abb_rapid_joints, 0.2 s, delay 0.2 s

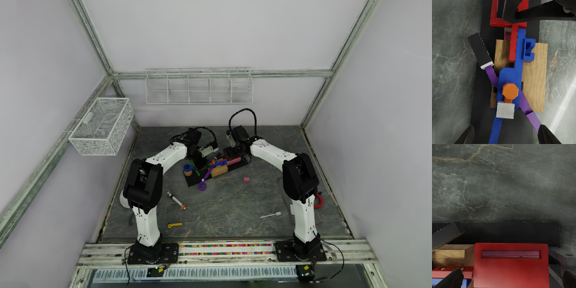R joints 30 121 96 -35 4 5, 464 -57 92, 46 18 -87, 39 -92 1, 92. L joints -21 110 83 -39 18 38, 399 95 100, 24 -44 -87, -88 -47 0, 60. Camera -114 58 871, 64 -2 -77, -2 -100 1
T_ROB_R: MoveAbsJ [30.0,121.4,96.3,-34.9,4.0,5.4], vmax, fine, tool0;
T_ROB_R: g_MoveTo 91.7;
T_ROB_L: MoveAbsJ [-20.9,110.2,82.8,-38.7,18.5,38.0], vmax, fine, tool0;
T_ROB_L: g_MoveTo 59.6;

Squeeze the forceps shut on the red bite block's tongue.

T_ROB_R: MoveAbsJ [30.1,121.0,96.4,-34.9,4.0,5.7], vmax, fine, tool0;
T_ROB_R: g_MoveTo 92.8;
T_ROB_L: g_MoveTo 60.2;
